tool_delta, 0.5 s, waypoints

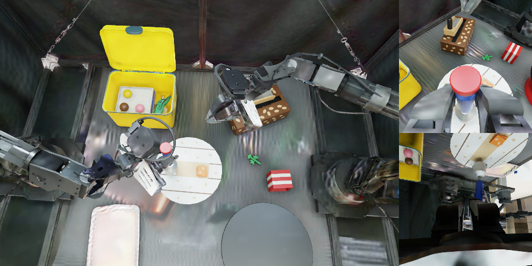R 25 587 274, -75 61 -27, 35 1 -94, 0. L -71 634 202, 66 59 46, 60 -5 -80, 22. Camera 871, 0 93 37, 100 0 0

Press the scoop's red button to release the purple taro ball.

R450527518499479500501 L508501498499502499485
